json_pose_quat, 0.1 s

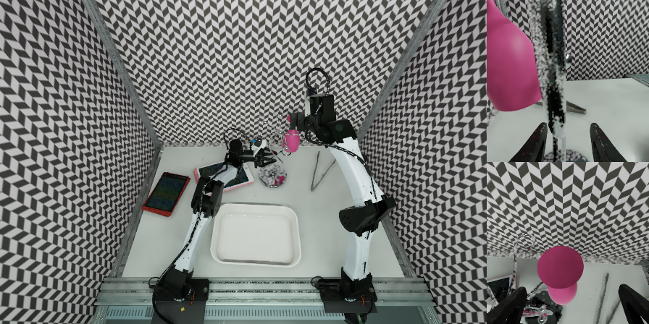R 541 -167 381, 87 3 -49, 6 -100 5, 90. L 514 -67 171, -11 -99 6, -99 11 -2, 41. Camera -108 69 910, 63 1 -78, 0 -100 -1
{"right": {"position": [0.541, -0.167, 0.381], "rotation": [0.008, 0.862, 0.040, 0.506], "gripper": 0.090}, "left": {"position": [0.514, -0.067, 0.171], "rotation": [0.540, 0.452, -0.515, 0.489], "gripper": 0.041}}

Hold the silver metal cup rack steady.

{"right": {"position": [0.541, -0.166, 0.381], "rotation": [0.008, 0.861, 0.039, 0.507], "gripper": 0.091}, "left": {"position": [0.519, -0.072, 0.162], "rotation": [0.544, 0.466, -0.501, 0.486]}}
